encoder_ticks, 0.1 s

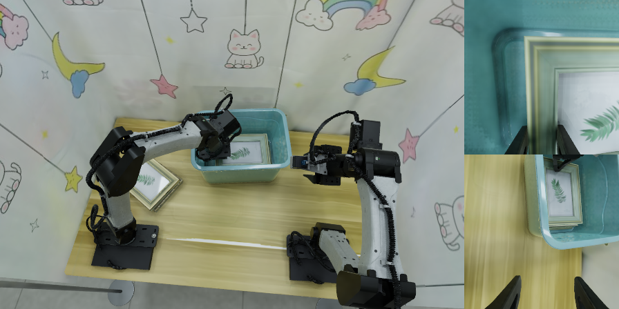R joints -4 54 64 -78 -31 -94, 184 -233 243, 34 50 -79, 92 0 40, 52. L joints -46 108 76 -45 -6 -53, 288 34 74, 24 -10 -97, 11 -99 13, 27. Camera -162 -40 955, 46 3 -89, 7 -100 1
2007,2667,2775,1161,1691,977,52,1519,3273,2918,1536,1979,1447,27

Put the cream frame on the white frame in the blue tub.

2007,2667,2775,1161,1691,977,52,1519,3273,2918,1536,1979,1447,40
